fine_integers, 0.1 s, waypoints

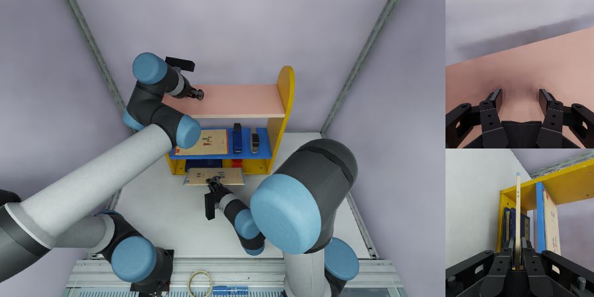R 288 92 168, 76 47 -44, 50 1 87, 7. L 519 153 438, 64 -23 -73, -34 -94 0, 50. Camera -133 32 898, 64 1 -77, 0 -100 -1
28817,9194,16790,14200,19138,13743,748,51887,15258,43793,27726,-4841,10876,4986

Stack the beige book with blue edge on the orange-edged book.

28260,14037,23701,14146,19054,13859,44,51896,15257,43137,27820,-4848,10683,4958
